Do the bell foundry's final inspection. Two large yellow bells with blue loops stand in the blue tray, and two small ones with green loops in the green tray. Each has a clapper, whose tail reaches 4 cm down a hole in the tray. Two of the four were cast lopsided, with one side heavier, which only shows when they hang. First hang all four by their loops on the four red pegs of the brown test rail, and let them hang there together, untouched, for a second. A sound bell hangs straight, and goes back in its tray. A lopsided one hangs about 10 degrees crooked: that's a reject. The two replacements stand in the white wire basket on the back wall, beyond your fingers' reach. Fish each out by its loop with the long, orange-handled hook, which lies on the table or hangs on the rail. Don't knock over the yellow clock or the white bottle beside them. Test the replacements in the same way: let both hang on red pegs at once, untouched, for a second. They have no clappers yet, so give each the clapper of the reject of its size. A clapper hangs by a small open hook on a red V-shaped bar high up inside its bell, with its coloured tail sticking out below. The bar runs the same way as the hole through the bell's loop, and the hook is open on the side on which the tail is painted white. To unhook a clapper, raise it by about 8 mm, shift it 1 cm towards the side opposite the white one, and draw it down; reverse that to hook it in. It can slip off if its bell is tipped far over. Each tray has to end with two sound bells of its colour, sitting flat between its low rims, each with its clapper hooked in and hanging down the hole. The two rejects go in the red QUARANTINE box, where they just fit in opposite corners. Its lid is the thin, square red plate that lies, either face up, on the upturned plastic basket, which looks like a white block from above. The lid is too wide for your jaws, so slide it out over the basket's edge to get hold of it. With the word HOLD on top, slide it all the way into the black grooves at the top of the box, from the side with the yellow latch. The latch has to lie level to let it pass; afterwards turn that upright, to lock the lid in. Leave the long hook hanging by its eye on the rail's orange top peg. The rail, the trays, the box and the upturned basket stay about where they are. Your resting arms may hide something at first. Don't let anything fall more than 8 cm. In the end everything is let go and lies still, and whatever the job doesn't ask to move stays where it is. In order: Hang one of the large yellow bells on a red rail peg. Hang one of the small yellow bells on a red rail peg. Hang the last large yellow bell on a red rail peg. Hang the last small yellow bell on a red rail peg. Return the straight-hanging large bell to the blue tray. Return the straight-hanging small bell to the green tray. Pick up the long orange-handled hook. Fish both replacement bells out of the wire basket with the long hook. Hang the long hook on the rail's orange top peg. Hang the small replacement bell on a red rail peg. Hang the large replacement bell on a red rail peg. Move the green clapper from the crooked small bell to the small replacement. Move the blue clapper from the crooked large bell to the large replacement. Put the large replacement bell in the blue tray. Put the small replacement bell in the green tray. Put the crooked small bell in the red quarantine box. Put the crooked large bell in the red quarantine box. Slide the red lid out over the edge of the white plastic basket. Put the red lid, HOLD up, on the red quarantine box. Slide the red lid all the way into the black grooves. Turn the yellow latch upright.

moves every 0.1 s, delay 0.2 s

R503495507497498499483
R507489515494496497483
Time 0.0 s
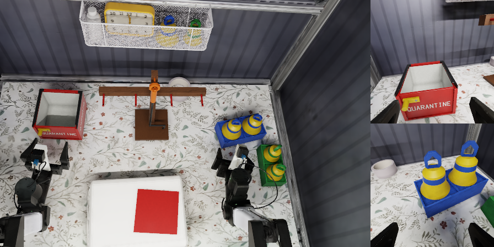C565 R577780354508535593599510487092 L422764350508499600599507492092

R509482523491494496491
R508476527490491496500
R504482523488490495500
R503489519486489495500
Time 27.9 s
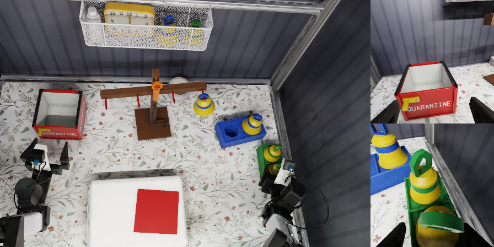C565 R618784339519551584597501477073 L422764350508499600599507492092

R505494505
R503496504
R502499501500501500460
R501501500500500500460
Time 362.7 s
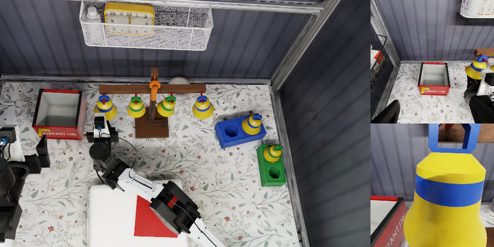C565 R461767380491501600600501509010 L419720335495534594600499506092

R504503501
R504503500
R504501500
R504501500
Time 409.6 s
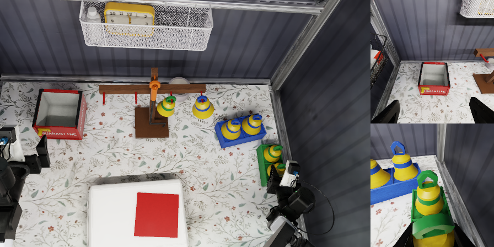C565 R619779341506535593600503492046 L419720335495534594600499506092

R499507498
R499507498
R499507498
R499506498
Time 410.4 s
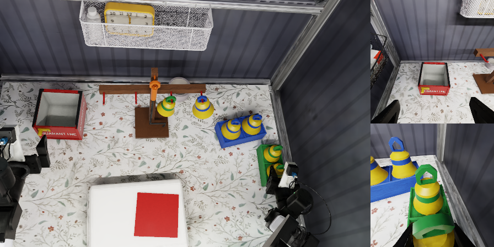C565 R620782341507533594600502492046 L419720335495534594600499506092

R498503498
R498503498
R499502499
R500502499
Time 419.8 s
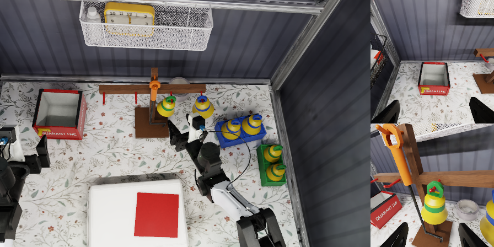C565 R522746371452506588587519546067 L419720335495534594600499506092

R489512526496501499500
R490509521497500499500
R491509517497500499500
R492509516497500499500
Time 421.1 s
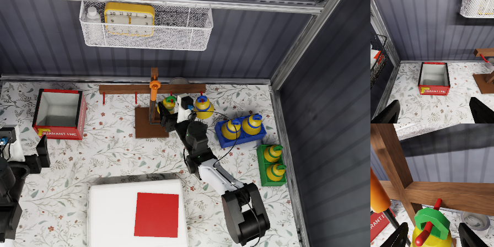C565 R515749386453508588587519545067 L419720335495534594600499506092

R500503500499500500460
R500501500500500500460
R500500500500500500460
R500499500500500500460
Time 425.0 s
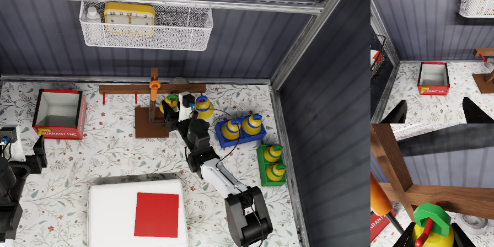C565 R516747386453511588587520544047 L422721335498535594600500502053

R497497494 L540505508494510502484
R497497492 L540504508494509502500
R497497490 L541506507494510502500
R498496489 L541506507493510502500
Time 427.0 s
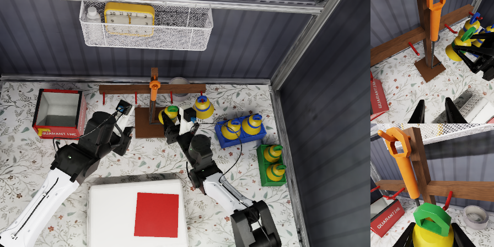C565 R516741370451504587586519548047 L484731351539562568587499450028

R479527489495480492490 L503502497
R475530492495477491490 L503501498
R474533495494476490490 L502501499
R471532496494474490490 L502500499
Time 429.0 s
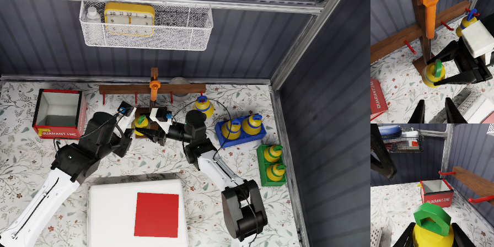C565 R490746364403510522522496598047 L485732350541563566585500448028

R497529495487497494490
R497528496487498495490
R497527497487498495490
R498527497487498495490
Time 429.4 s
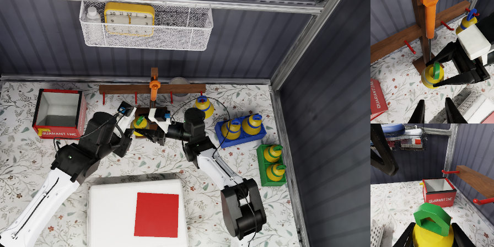C565 R490747363403511520519496598047 L485732350541563566585500448028

R498525496488499495490
R499520496490499496490
R499514496492499497490
R499509496495499498490
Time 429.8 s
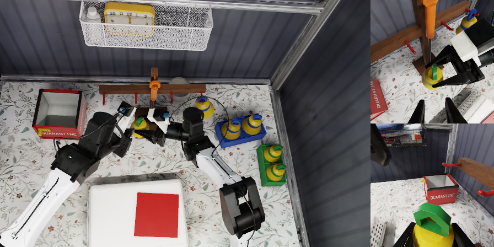C565 R490751363403515518519501598047 L485732350541563566585500448028

R499506497496500499490
R499502498
hold
hold
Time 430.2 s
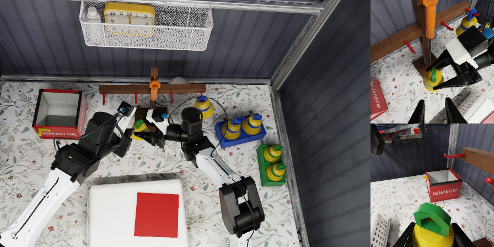C565 R489754362403518517518505598047 L485732350541563566585500448028

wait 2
L506511508
L511521515500500501500
L511521514
L511523515
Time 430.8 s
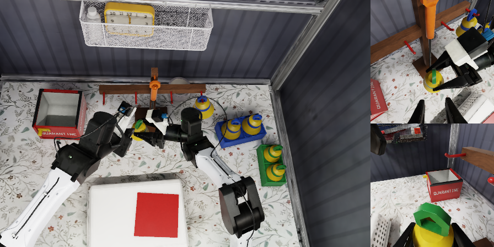C565 R489754362403518517518506598047 L486733352541563566585500448028

L510518513
L510516514501501500500
L509517513
L508515511
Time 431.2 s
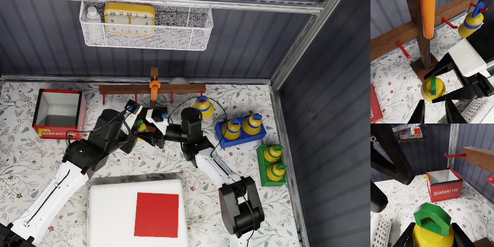C565 R489754362403518517518506598047 L490740356541563566585500447028

L506509509
L505505508
L505503508
L505504508
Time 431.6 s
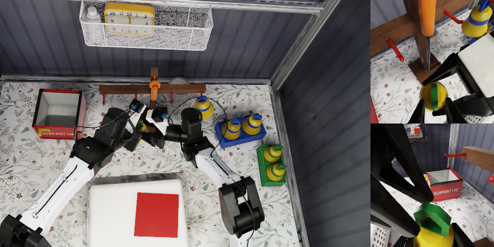C565 R489754362403518517518506598047 L491745359540565565585500447028

L505504508
L505502507
L504499506
L503497504
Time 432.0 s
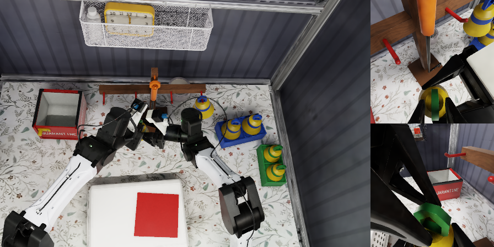C565 R489754362403518517518506598047 L492747361540565565585500448028

L502497503
L501497502
L501497502501500500472
L501497502501500500472
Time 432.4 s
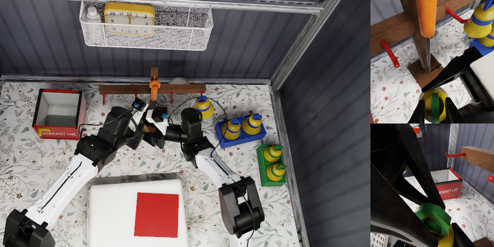C565 R489754362403518517518506598047 L493747361540564565585500448028

L501498501501500500489
L501498501501500500493
L501499501501500500493
L501499501501501500493
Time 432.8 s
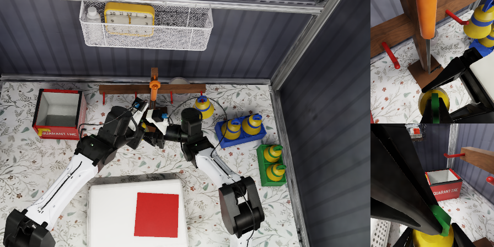C565 R489754362403518517519505598047 L493747362540564565585500447008

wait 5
R500500500500499500524
R500500499500499500524
R500500499500499500521
L500497500
L500496499
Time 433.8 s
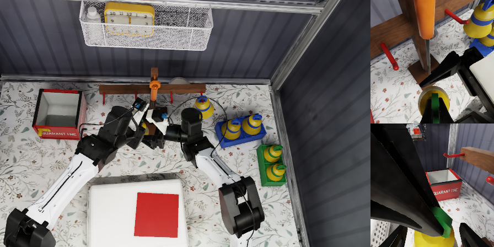C565 R489754362403518517519505598069 L493748362540564565584501446008

L499496499
R512498499 L485495499500498498493
R523497497 L470494499500497498493
R522497497 L470495498
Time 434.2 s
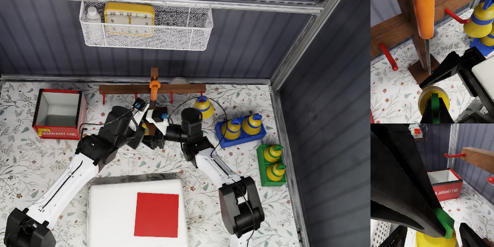C565 R489754362403517516517505598069 L493748362540564565584501446008

R527498496 L460491496
R525500494 L456487495
R527503491 L453487491501500499493
R526502491 L450487491
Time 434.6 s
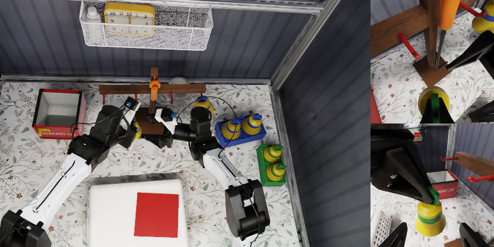C565 R497751362403517518518504598069 L484748362539565566586500449008

R526501492 L452489490500500499493
R524502492 L453493489
R516504493 L454496488
R508506495 L454498487498501500493
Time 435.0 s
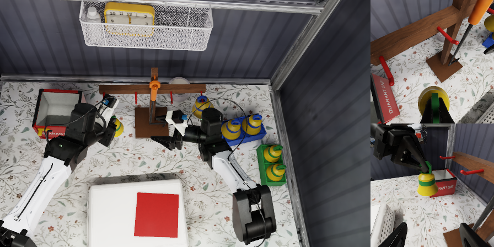C565 R506749360403516518518503598069 L468744362538562569587501451008

R503508496 L455499485
R501508497497500499500 L456501490497501500493
R501508497497501499500 L457501496497500500493
R501507498 L459503500497499499493
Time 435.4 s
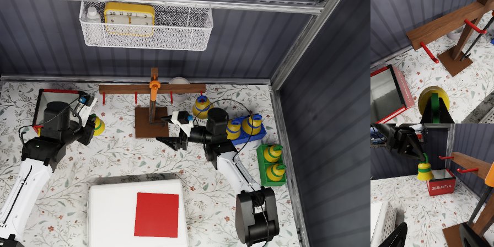C565 R508749360403516517518503598069 L453742362536562570589501454008

R501505499 L465505510498499499493
R501502500 L471506519498498499493
L475509527498497499493
L479514531497496499493
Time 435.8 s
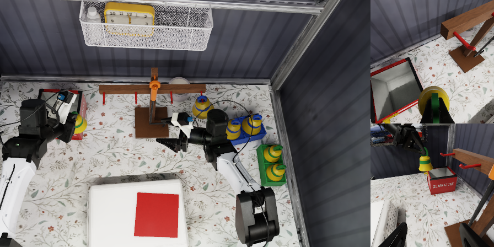C565 R508750359403517517518505598069 L439743366532562571591502458008

L481515533498495498493
L482514535498494498493
L482512536499493498493
L481510534499492498493
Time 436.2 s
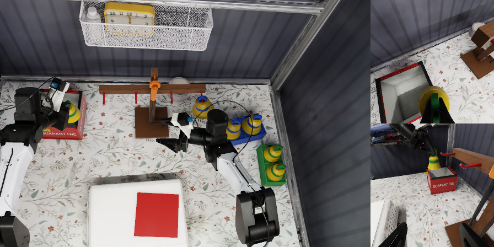C565 R508750359403518517518505598069 L434747377529563572592501462008

L482508529499492498493
L483507524499492498493
L485506517499494499493
L487506513498494499493
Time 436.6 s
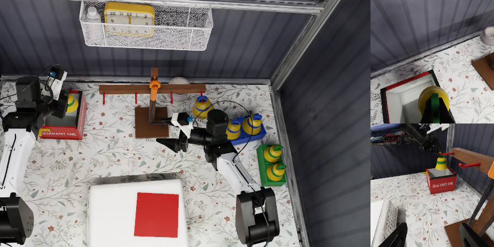C565 R508750359403518518519505598069 L430750388526563574594501466008

L487506511498495499493
L488506510498495498493
L488509507497495498493
L488510506497495498493
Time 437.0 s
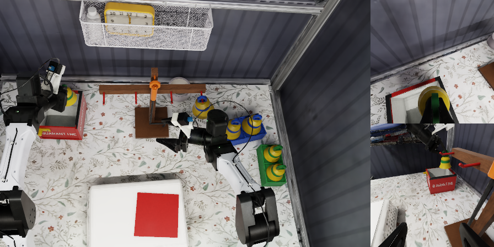C565 R508750359403518518519505598069 L428750392523561575595502469008

L488509506497495498493
L489508507497496499493
L489506505497496499493
L491506502497496499493
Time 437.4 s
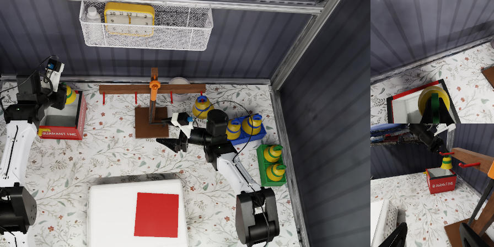C565 R508750359403518518519505598069 L427751395522561576596502471008

L491508498496497498493
L492508497496497498493
L492508497496497498493
L492508497496497498493
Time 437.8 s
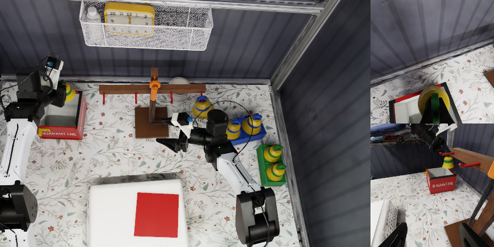C565 R508750359403518518519505598069 L426751396521561576596502472008

L493508497496498499493
L496506498497499499493
L499504499
hold
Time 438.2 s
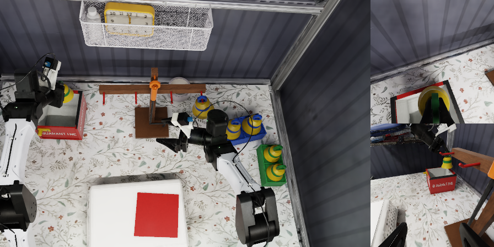C565 R508750359403518518519505598069 L424753395520563575597500474008

L502498500
L502497500
L502497500
L501497500
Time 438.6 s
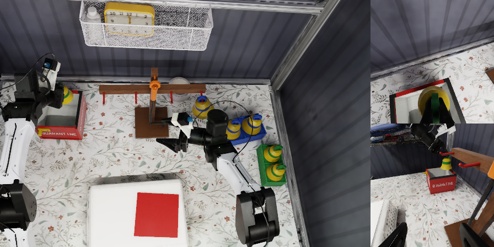C565 R508750359403518518519505598069 L424753395521563575597499474008

L501498500
L501497500
L501497500
L501498500
L501498500
L501498500
L501498500
L501498500
L501498500
L500498500
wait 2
L501501496500503499493
L501503492499507499493
L504514492499507499493
L503523493499505500493
L503531495499503500493
L503529498
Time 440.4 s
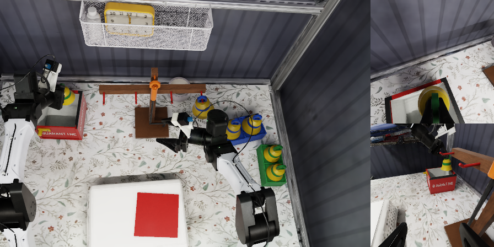C565 R508750359403518518519505598069 L425758394525564572595497469008

L502525502503502501493
L502525504504501501493
L502528504504501501493
L502531504
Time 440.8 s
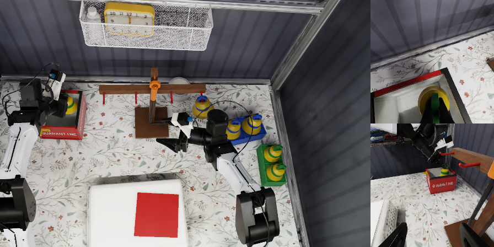C565 R508750359403518518519505598069 L426769393526565571595496469008

L501526503
L501525504
L501528503
L501533501
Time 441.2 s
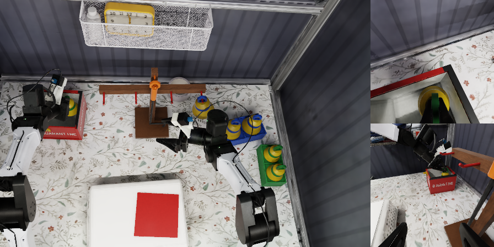C565 R508750359403518518519505598069 L426773394526562574595498469008

L501533499496501501493
L501531499496501501493
L501527498497501501493
L501526498497501501493
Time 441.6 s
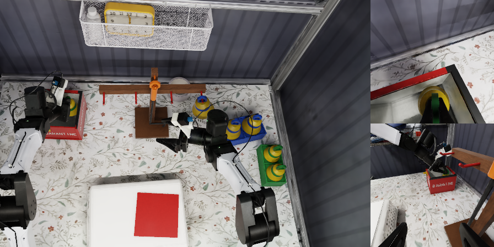C565 R508750359403518518519505598069 L426777395526562574595498469008

L501527497497501501493
L501528498497501501493
L501530497497501501493
L501527498496501501493
